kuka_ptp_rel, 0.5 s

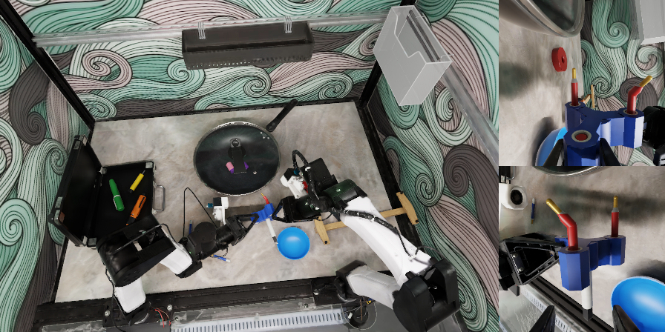R joints 23 66 50 -52 -31 19, 196 -132 158, 11 59 -80, 19 -80 -57, 45. L joints -57 107 22 76 4 -81, 216 -51 100, 48 -86 -17, -5 -22 97, 26. Camera -116 -31 968, 52 -2 -86, -9 -100 -3

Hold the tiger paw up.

R: PTP_REL {A1 0.15, A2 0.05, A3 -0.03, A4 -0.04, A5 0.21, A6 0.01}
R: GRIP(45.0)
L: GRIP(0.0)
